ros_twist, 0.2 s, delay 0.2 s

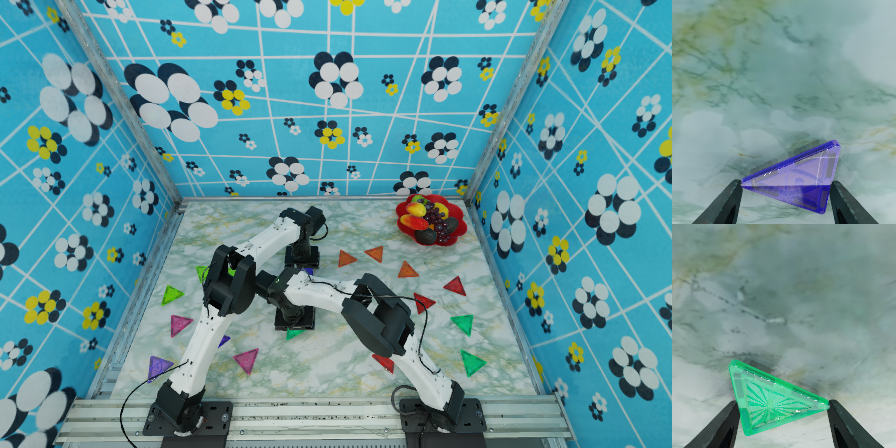R 222 59 18, -2 -1 -100, -1 -100 1, 62. L 415 53 19, -1 1 -100, -1 -100 -1, 62. Camera -116 -49 898, 64 -1 -77, -1 -100 0

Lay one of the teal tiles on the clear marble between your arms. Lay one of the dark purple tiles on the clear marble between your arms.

right_twist: {linear: {x: 0.000, y: 0.000, z: 0.000}, angular: {x: 0.00, y: 0.00, z: 0.00}}
right_gripper: {position: 0.050}
left_twist: {linear: {x: -0.001, y: 0.002, z: -0.003}, angular: {x: 0.02, y: -0.01, z: 0.00}}
left_gripper: {position: 0.050}
